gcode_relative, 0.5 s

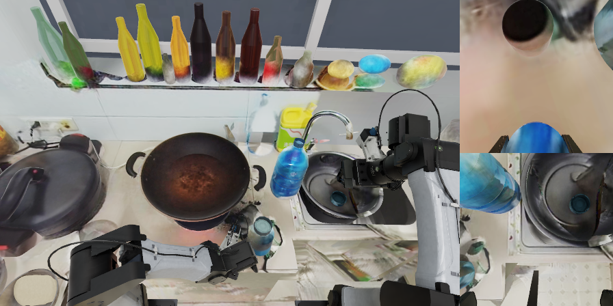R 277 -315 471, 44 3 -90, 2 -100 -3, 92. L 157 30 181, 44 -13 -89, -33 -94 -2, 40. Camera -102 48 988, 66 -2 -75, 0 -100 3

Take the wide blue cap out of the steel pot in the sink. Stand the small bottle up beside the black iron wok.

T1 G91 G1 X25.8 Y-25.0 Z-50.0 A-0.6 B5.3 C0.2 S84.6
T2 G91 G1 X-1.2 Y2.2 Z0.1 A0.3 B0.2 C-0.2 S81.6
